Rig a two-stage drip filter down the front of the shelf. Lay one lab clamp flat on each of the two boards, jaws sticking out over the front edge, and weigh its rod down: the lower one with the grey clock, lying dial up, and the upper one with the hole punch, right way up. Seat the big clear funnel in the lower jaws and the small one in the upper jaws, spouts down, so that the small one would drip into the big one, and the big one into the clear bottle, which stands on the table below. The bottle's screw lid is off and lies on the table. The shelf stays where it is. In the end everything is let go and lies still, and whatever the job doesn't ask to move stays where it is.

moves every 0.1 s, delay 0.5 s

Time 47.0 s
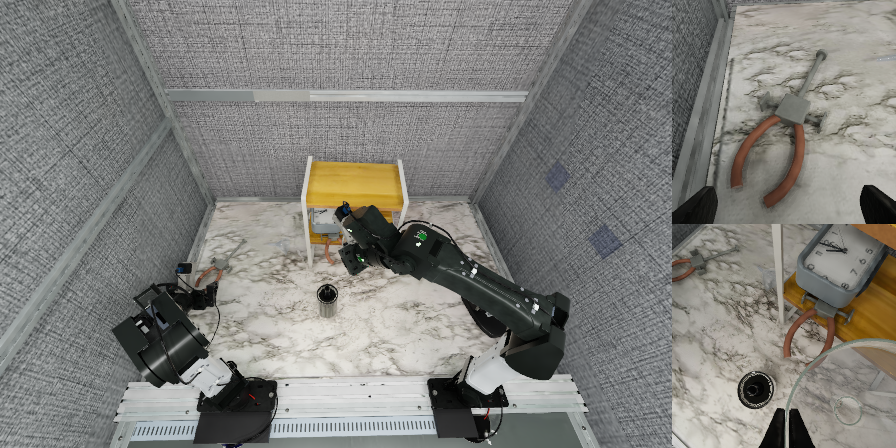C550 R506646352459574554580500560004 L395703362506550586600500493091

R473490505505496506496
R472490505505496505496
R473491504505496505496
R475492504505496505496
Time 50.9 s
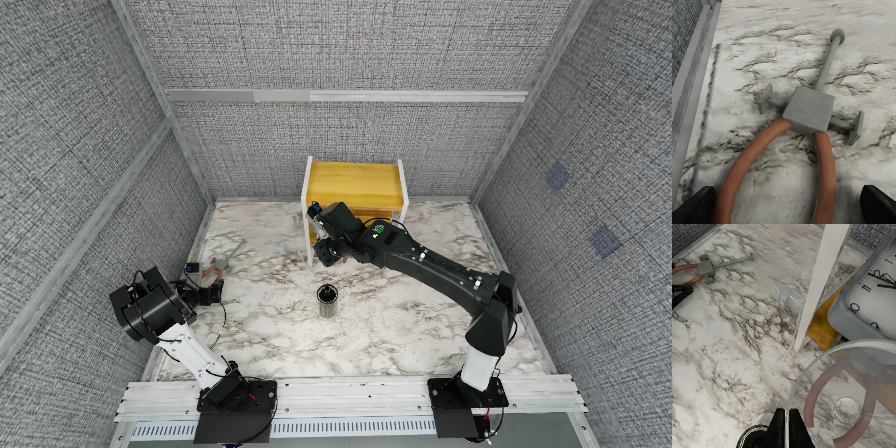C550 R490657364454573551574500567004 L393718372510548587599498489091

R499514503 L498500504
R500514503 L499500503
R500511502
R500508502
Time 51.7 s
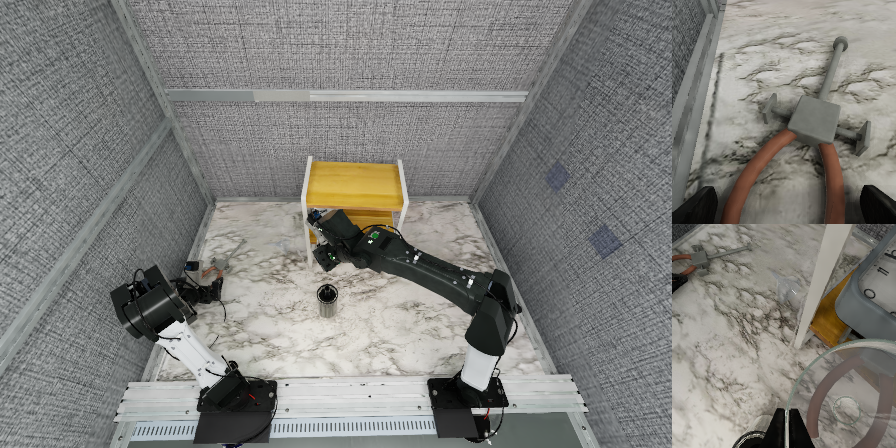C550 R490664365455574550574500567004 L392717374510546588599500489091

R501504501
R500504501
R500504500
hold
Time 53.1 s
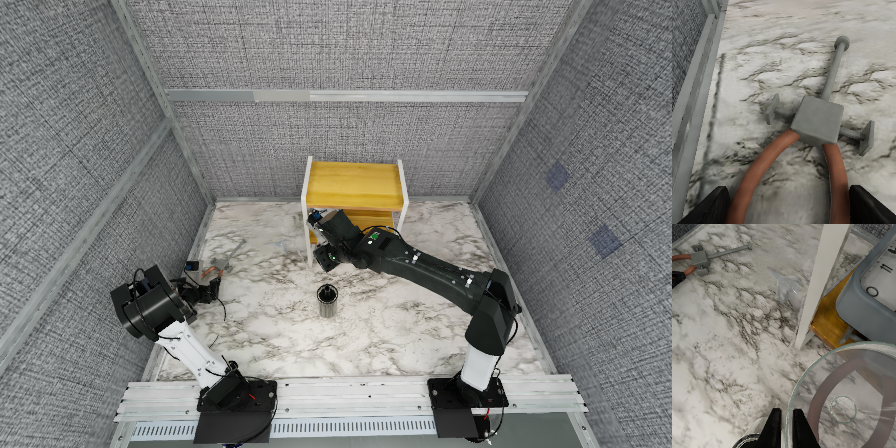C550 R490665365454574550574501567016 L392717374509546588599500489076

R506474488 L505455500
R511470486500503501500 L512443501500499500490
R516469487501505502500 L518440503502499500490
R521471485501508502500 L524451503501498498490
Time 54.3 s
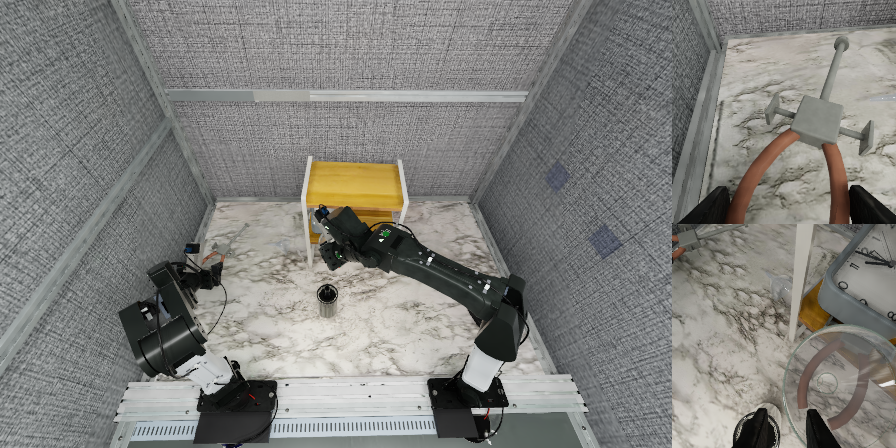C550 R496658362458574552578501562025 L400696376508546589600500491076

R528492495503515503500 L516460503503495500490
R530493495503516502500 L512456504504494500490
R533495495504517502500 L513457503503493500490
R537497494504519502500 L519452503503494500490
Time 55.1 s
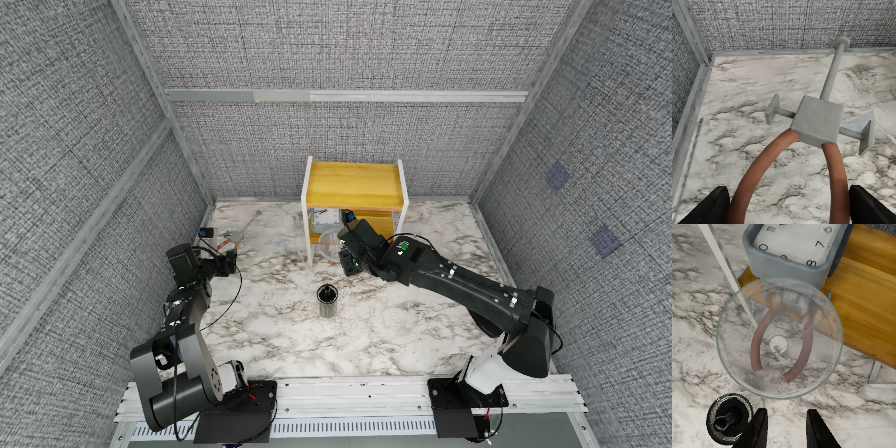C550 R511660359472573563592501540025 L416680377505548588600497495076

R534499496504515500500 L514454501505494500490
R535499497505516500511 L511452500506493500490
R537501497506517500511 L512453500505492500490
R542504498506519500506 L517448500505492500490
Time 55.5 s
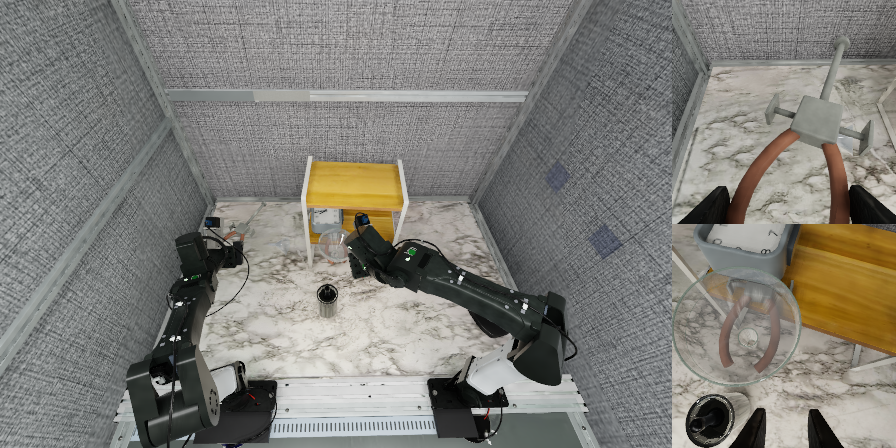C550 R518661359481572567596501527028 L423671378504549587600497498076

R535500499506516500500 L513453500506494500490
R536500501506517500511 L509454499506492500490
R539502500507518499511 L510456499505492499490
R544506500507520498507 L516451500505492499490
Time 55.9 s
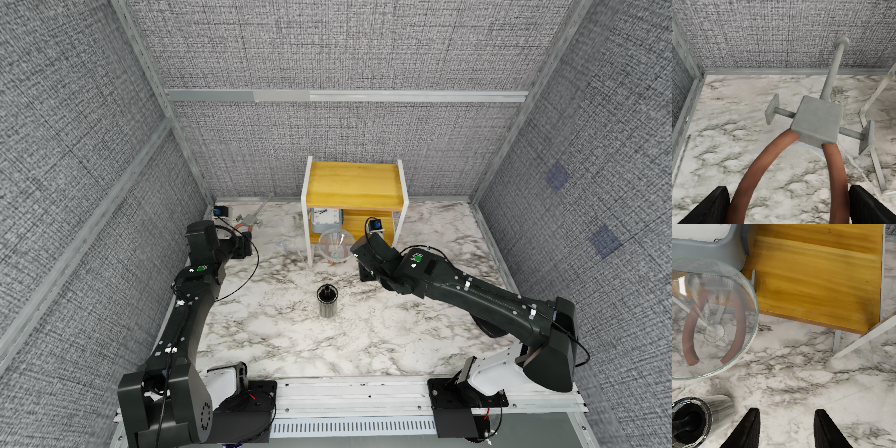C550 R526663357490571570599500515037 L430662379502549587600496500076

R537502500507516499500 L512457501505493499490
R537501500507517499511 L511459499505492499490
R539502500508518499511 L511461496504491499490
R544505500508520498506 L517456496504492499490
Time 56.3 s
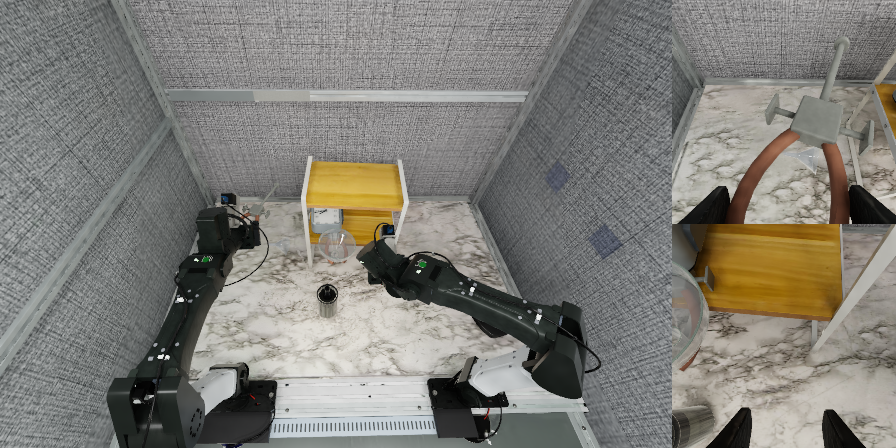C550 R533666357498569572600499503044 L437652380501548588600496501076

R535502499507516498500 L510462496505493499490
R536501499508516499511 L508463493505492499490
R538502499509517498511 L512466489503491499490
R545506498509519497506 L519461488503492499490
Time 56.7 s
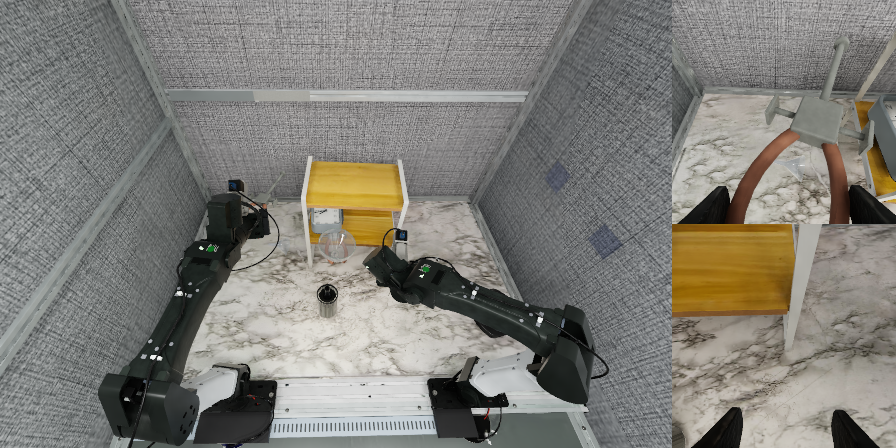C550 R544671357511567573599497488058 L445641381498548588600496504076

R545506498509520497511 L522459484505492498490
R544505498510520497511 L518462480505491498490
R544505498510520497506 L517466477504490498490
R533500498509515498500 L506475484503490498490
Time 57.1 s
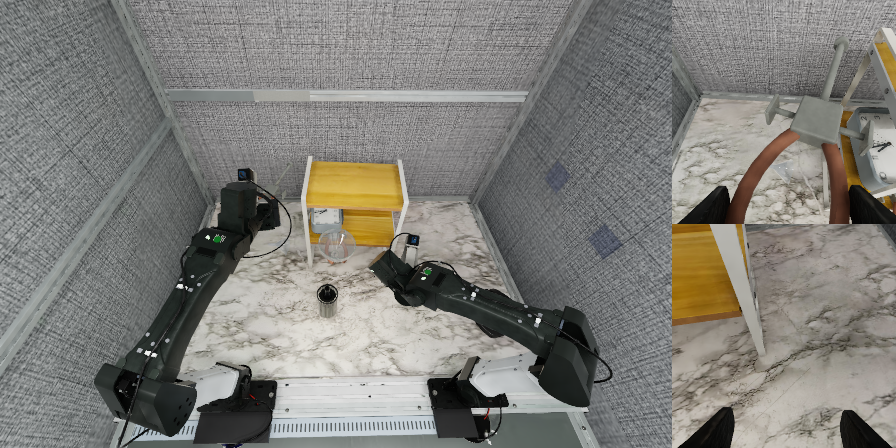C550 R551674357521565573597496476066 L452633380497547588600496506076

R532500496509514497509 L505477483503490499490
R532501496510515496509 L508478480503490499490
R539505494510518495506 L516474476504490499490
R531502495509514495500 L509477481504492498490
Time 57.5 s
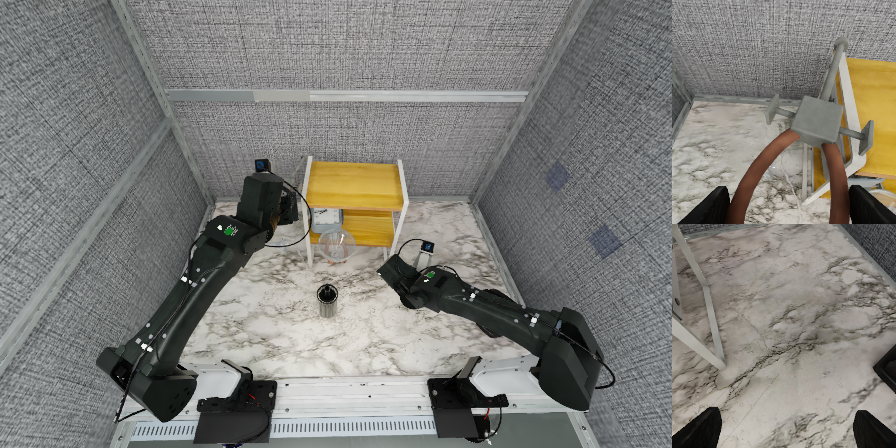C550 R564680357537561570590494457082 L465623376497547588600495506076

R532504494509515494500 L507484484504489499490
R535508493509517493500 L510490486504487501490
R538510492508517492500 L515491487504488501490
R539510490508518492500 L519499491504488502490
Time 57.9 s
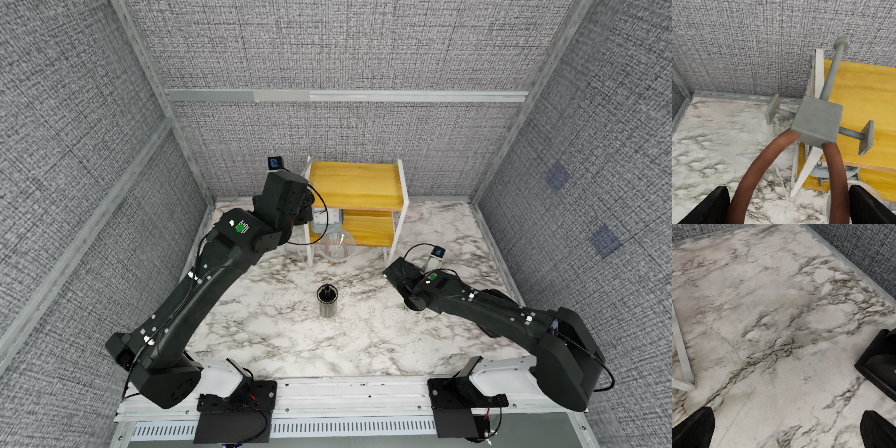C550 R573684356547558567584495445091 L474618371495547588599494508076

R537508489509517492500 L514505495505485503490
R536508489510517491500 L513506498506484504490
R536509488509517490500 L515509500506484504490
R534507488509516490500 L513509502507485504490
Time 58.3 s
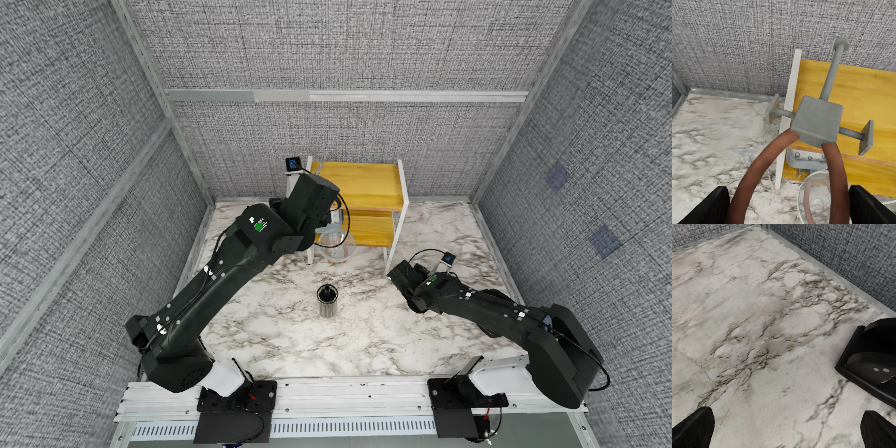C550 R581688355558553562575496434091 L484616366493547588599494511076

R531505489509515491500 L509507502507485504490
R526502490509512491500 L504503501507487505490
R524501491508511491500 L495494500508489504490
R522500491507509491500 L486488499507492504490
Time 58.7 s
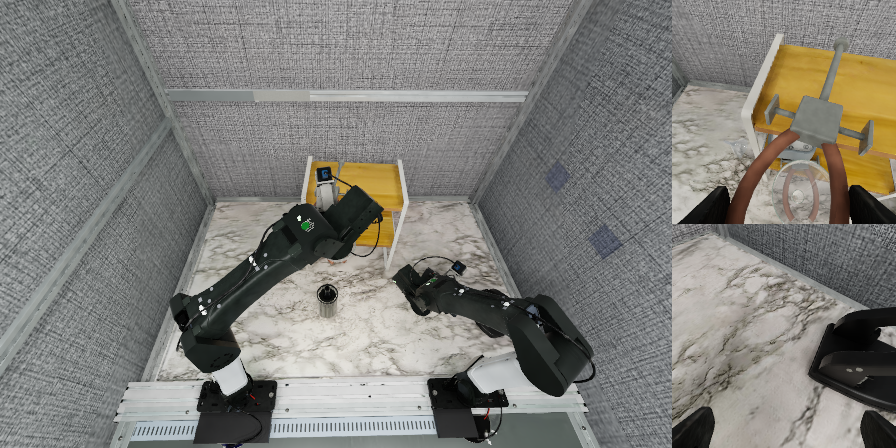C550 R591694353570548553562496422091 L497621365486547587598497517076

R521499491506508492500 L481483498507494503490
R518497491505507492500 L482481499507495503490
R516496492504506492500 L484483499507495503490
R514496493503505492500 L484483499507496503490
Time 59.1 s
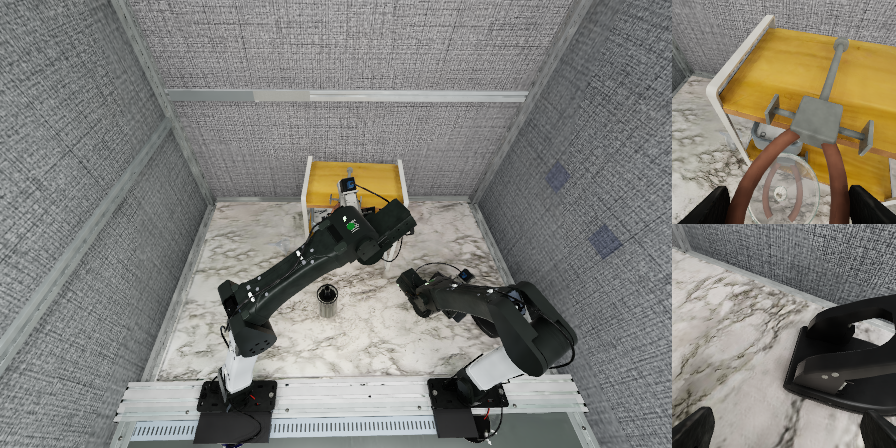C550 R599699350579543544550497413091 L506629366477547585597499526076

R514496493503505492500 L486484499506496503490
R514496492503504492500 L489486499505497502490
R513495492502504492500 L491489499504498501490
R511493493501503492500 L495493500
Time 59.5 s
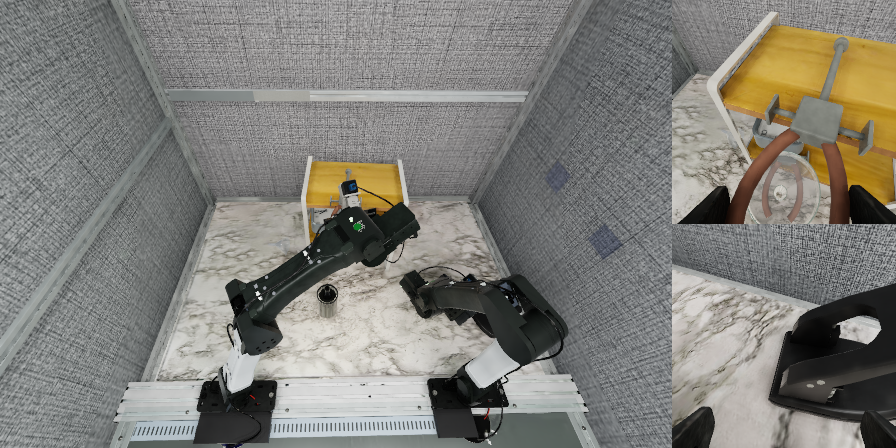C550 R603702349583539539542500409091 L506629366475546585596499529076

R508492494501502493500 L497497499
R507491495500501493500
R506490495500500493500 L501502500
R506490495500500493500 L502503501
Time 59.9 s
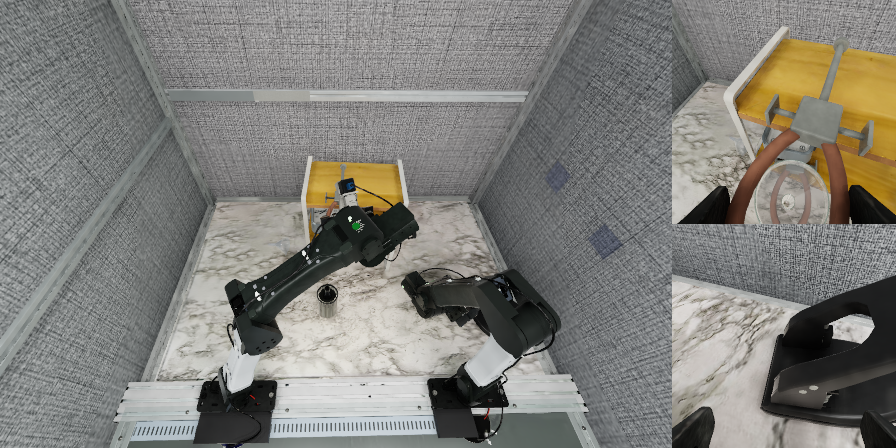C550 R606703348586537536538502407091 L503627366471542586595501532076

R505492495499500494500 L502503501
R504494495499500495500 L502503501
R503496496499500497500 L502503501
R502498497 L502502500
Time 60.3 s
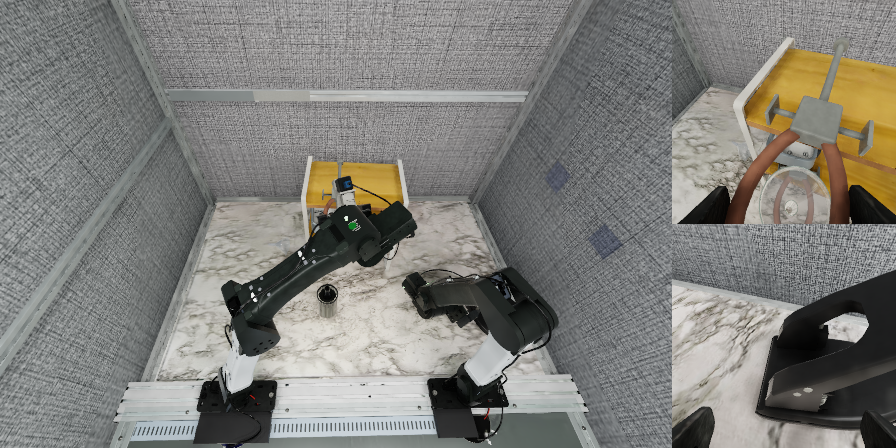C550 R607704348587536535536503407091 L502624366470540587595500533076

L502501500
hold
hold
hold
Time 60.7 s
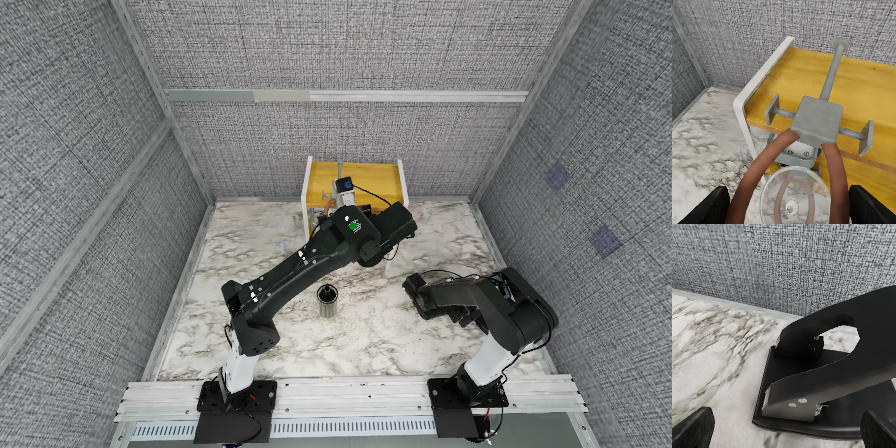C550 R608702347588531535536501407091 L502625366470540587595500533076

R505513502500499501500 L503506511496502499490
R510523503 L504511521493503498490
R509524504500498501500 L506512521493504498490
R508520512502497501500 L506514520494504498490
R507517516503496501500 L510515514495504499490
R509515516502497501500 L510517511495504499490
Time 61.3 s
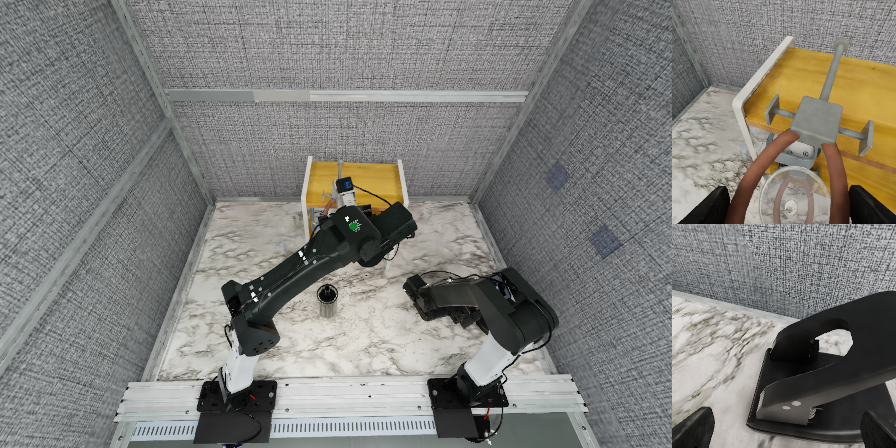C550 R608702346589530534536500407091 L502625366470540587595500532076

R504510516502497501500 L507512509496503499490
R502506518503497502500 L505512507497502499490
R502506515502497502500 L504510506
R504508512501497502500 L503510504
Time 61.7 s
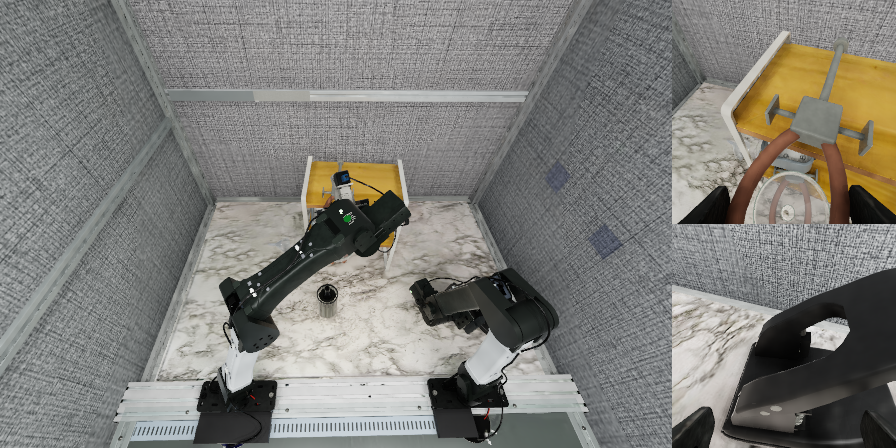C550 R613708345589531534536498407091 L502627371473544585595500531076

R504509511501497502500 L502506504
R503509512501497503500 L500504503
R502508514502497504500 L499502503
R500508513502496504500 L498502502
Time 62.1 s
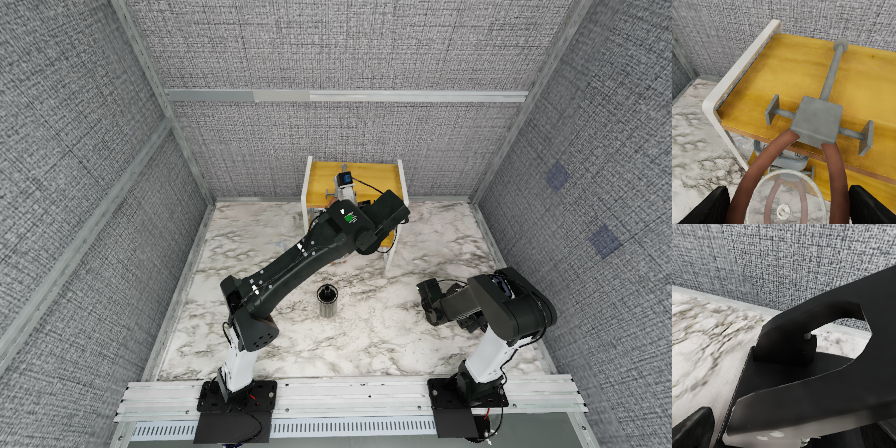C550 R616710346589529534536498407091 L504630373474547585596501529076

R498507511501496504500 L498501502
R496507510501496504500 L499501501
R496506510501497504500
R496506509501497504500
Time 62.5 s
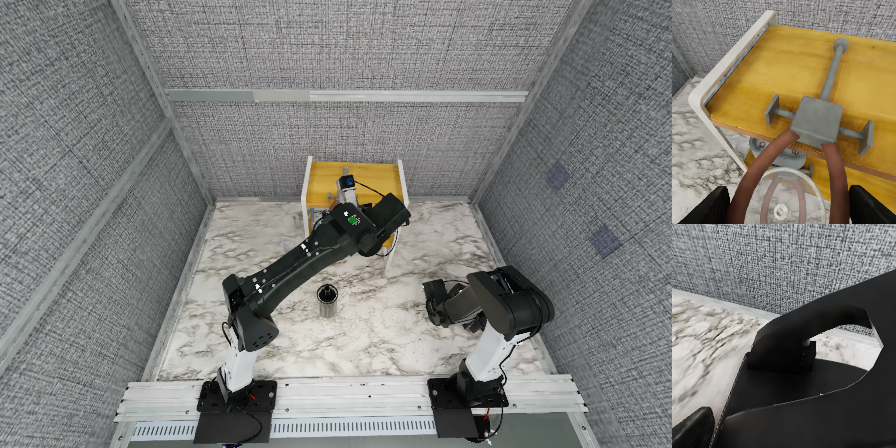C550 R619712347590528533536497407091 L505633374474547585596501528076

R496506508501497504500
R497505507501498503500
R498503506502498502500
R498501504
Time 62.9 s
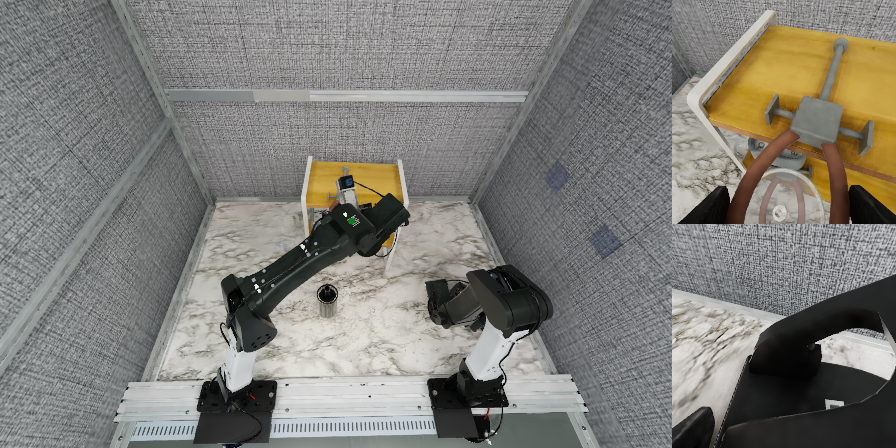C550 R620712348590528534536497407091 L505633374475547585596500528076

R499499503
hold
hold
hold
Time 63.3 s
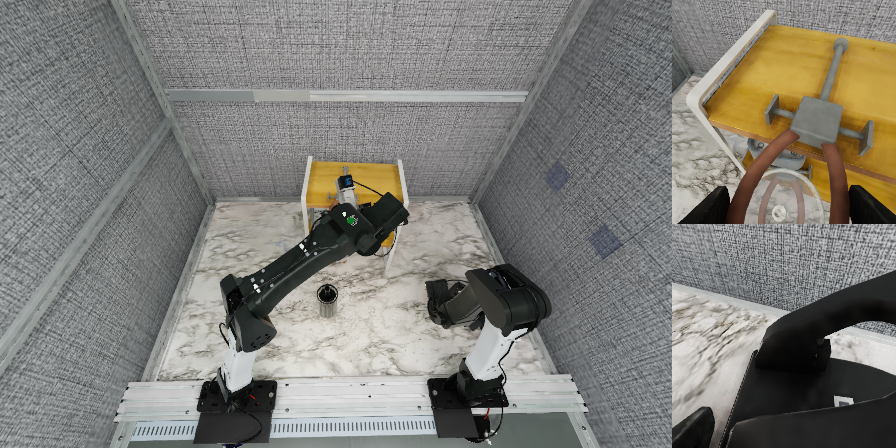C550 R619713349588531536538498408091 L504633374475547585596500528076

hold
R500500499499501500460 L500501500499500501517
R500500499499500500460 L500501500499500501517
R500499499500500500460 L500501500499500501516
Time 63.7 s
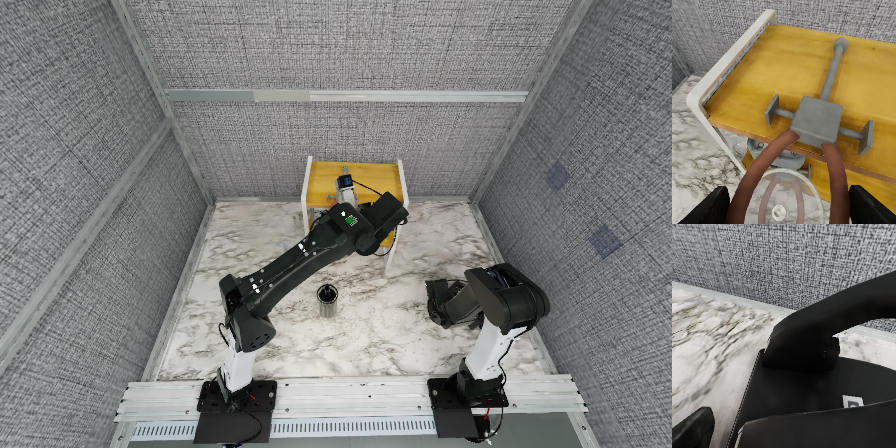C550 R619714350588531537539500408091 L504633374476547585596499528076

R500499499500500500460
R500499499500500500460
R500499499500500500460
R499484500 L500494494
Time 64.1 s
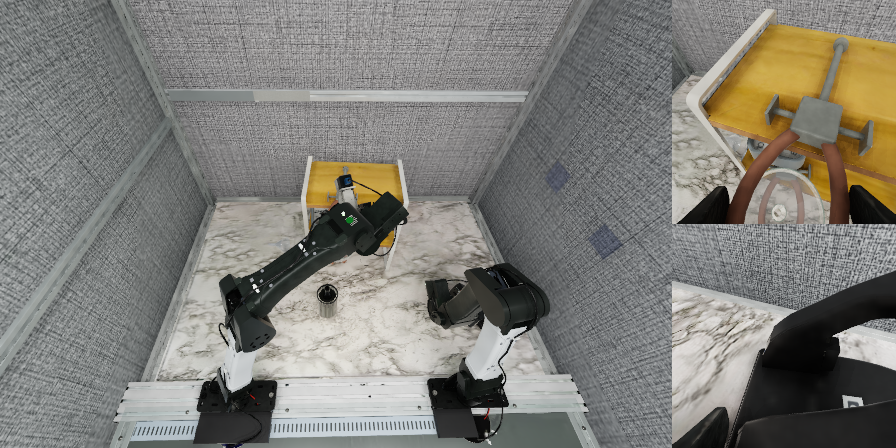C550 R619714350588531537539500408066 L504633374476548585596499528083

R497469501500499499490 L499489488
R496456502 L499485483500501500500
R500461502502501495490 L500494487
R493460508502498493490 L496499490497504504500
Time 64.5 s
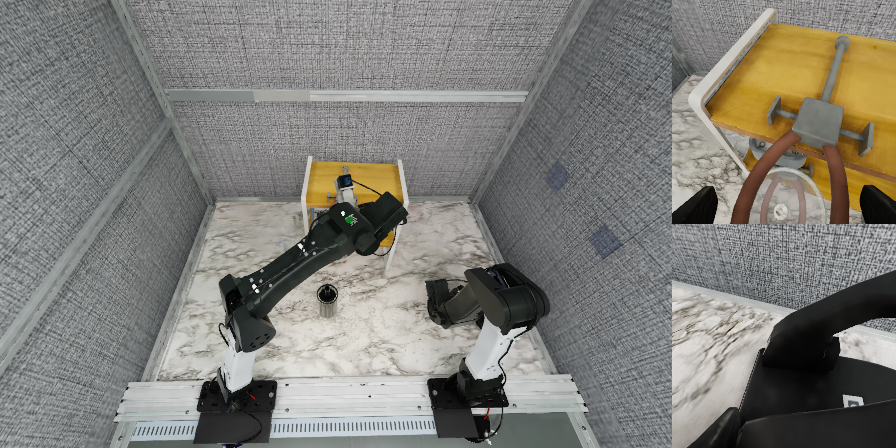C550 R619714350588531537539500408059 L504633374475548584596500528091

R486459512501495492490 L488496493497507504500
R479450517503492492490 L482491493496510504500
R485452518505495492490 L486488495498509501500
R486451517506495491490 L485485500499511500500
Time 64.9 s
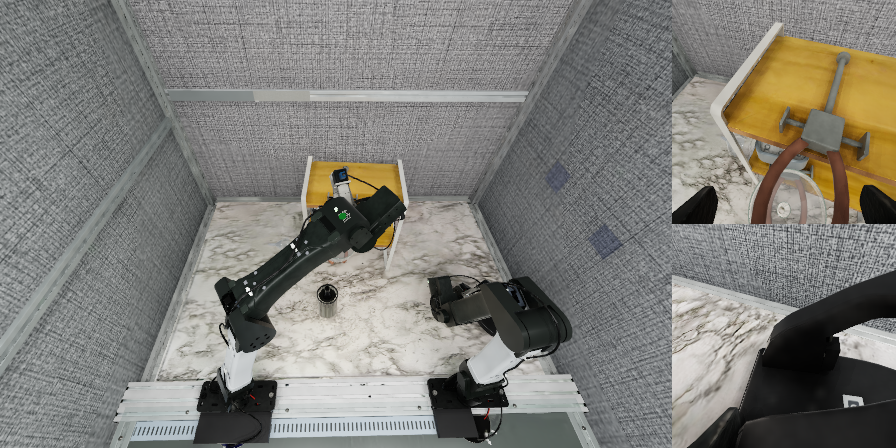C550 R618708350584537539542501409059 L502627372476548585596498528091

R484452516504494491490 L485491503497514502500
R479447518505492491490 L482494504495517504500
R484449518507495492490 L490492504497514502500
R483447519508495493490 L492492504498516501500
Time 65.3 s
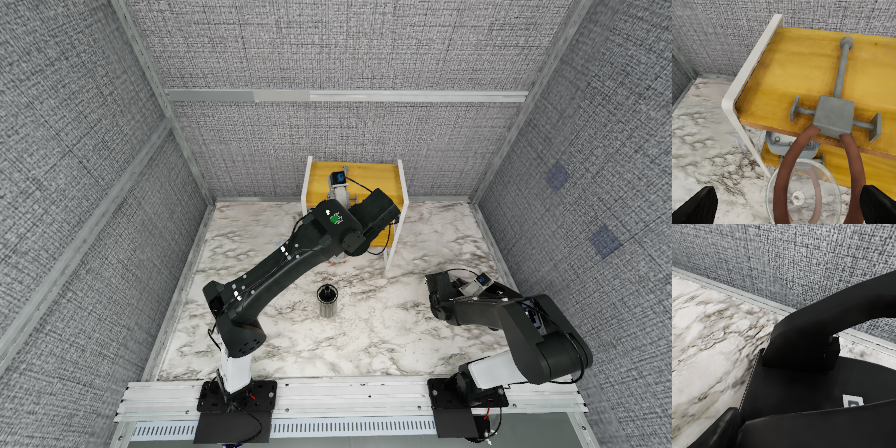C550 R612701352580538546550500413059 L498627369479550584598504522091

R482446517507494493490 L492495505497517502500
R478441518508492493490 L485497506495518503500
R483446517509495495490 L492495504497515501500
R483444515510495495490 L494498504497517501500
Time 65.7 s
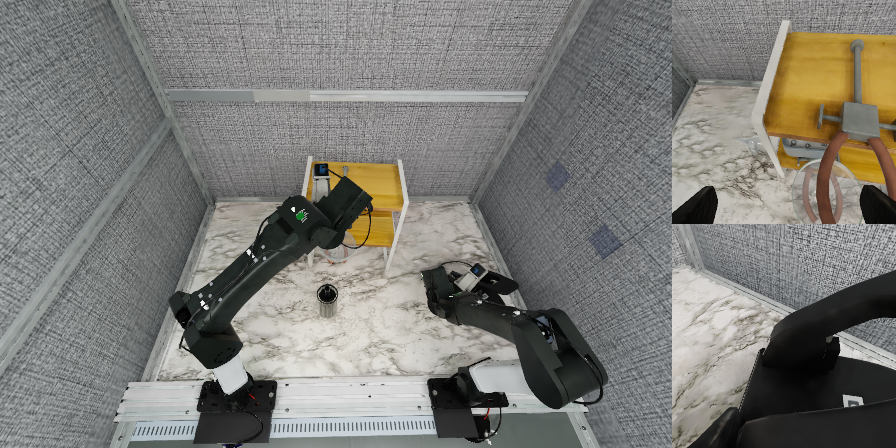C550 R606694356576537554559498419059 L490623369486554583599507512091

R481442513509494496490 L494504506497519503500
R476437513509492496490 L488507510496519504500
R482442512511495497490 L496503507498516502500
R483440510511495498490 L499504508499517501500
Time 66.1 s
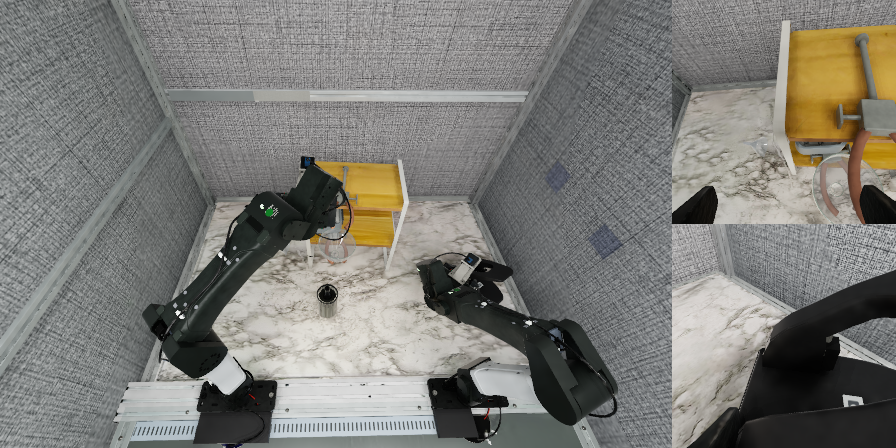C550 R599685360570536562567496426059 L482621370495557582600510500091

R482440507510494498490 L498508510498519502500
R477434507511492499490 L491513514497519503500
R482439507512495500490 L497507511499516502500
R483438504512496500490 L501511512500517502500
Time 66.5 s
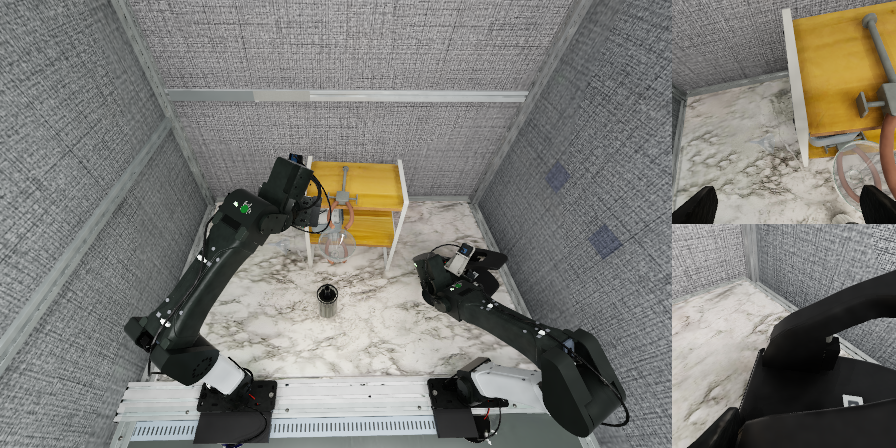C550 R593677362563536569575495434059 L475622372502562578598514487091

R483437501511495500490 L500516514500519502500
R479431500512493501490 L493522518499519504500
R485437501513496503490 L497514515501516502500
R485436500513496503490 L501515517501517502500
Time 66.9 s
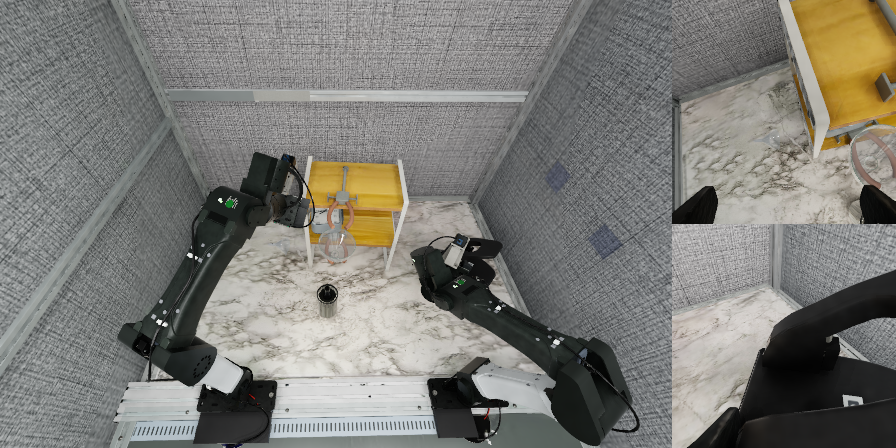C550 R586668364555536575582495443059 L469626374509567573595516474091

R484436498512495502490 L501521520500518503500
R479431497512493503490 L495530524498518505500
R484437499513495504490 L498527521499515504500
R485436498513496504490 L499528521499516504500
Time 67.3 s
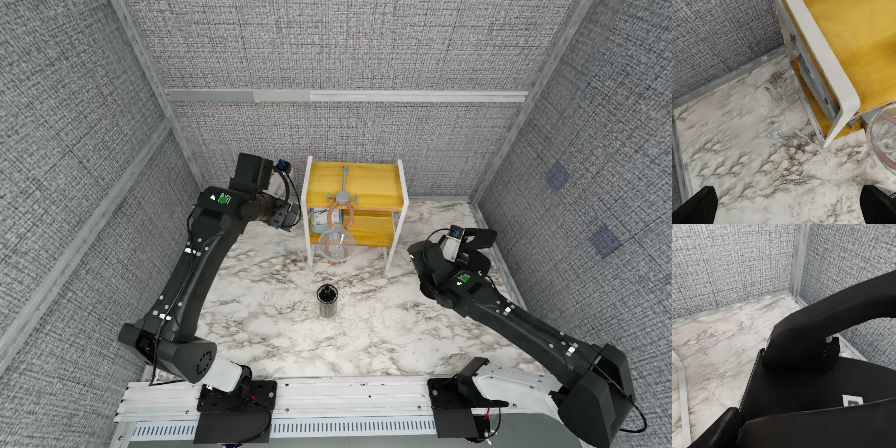C550 R580660364549536580586494450059 L465632377514572568591518462091

R485437497511495504490 L497527521499518504500
R480431497511493504490 L493530525498519504500
R484438499512496505490 L496526520499515503500
R483441501511495504490 L498526520499517503500
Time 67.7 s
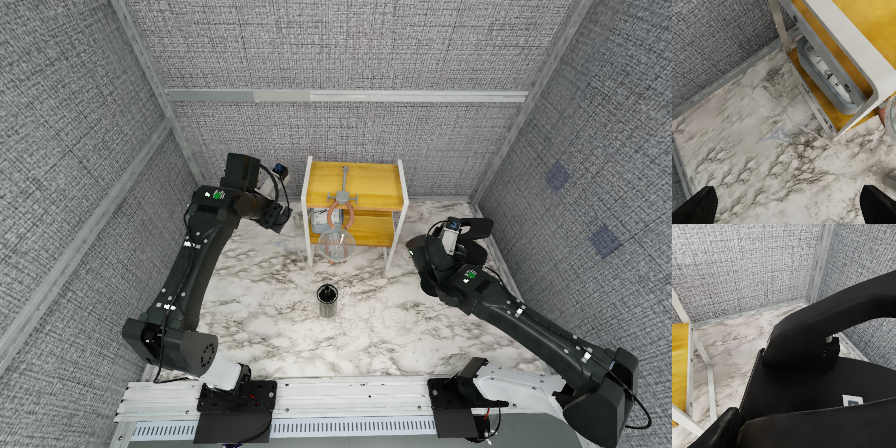C550 R572649363539535585592495460059 L460639381519575564583521449091

R480445501509494503490 L497526519500518503500
R475440501509492503490 L493531523499519504500
R469437504510491504490 L492535525498520504500
R467439507510490503490 L494533524499522504500
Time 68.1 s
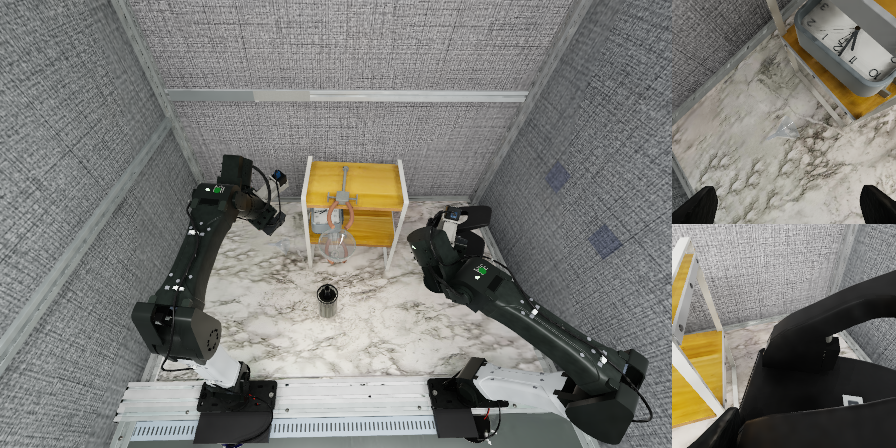C550 R566638361530535589595498469059 L455648386522579557575523438091

R469446509509491502490 L496528520500521503500
R466453512508491501490 L499528516500521502500
R463456515507490500490 L501529514500522502500
R462456516508490501490 L502529514499521501500
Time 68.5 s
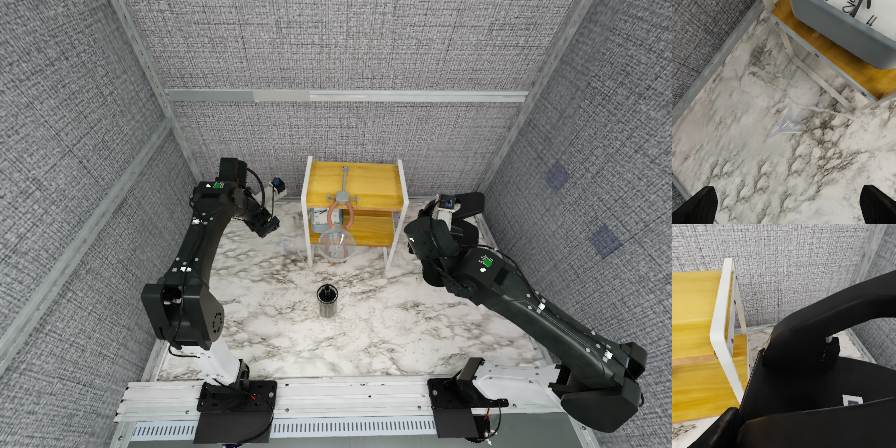C550 R558629361521535591598497478059 L451657390525583549564523427091

R461458518508490501490 L503530512499521500495
R460459520508490501490 L505529510499521499495
R459459522508490502490 L506529508499521498500
R470460516509493504490 L508521506499516497500
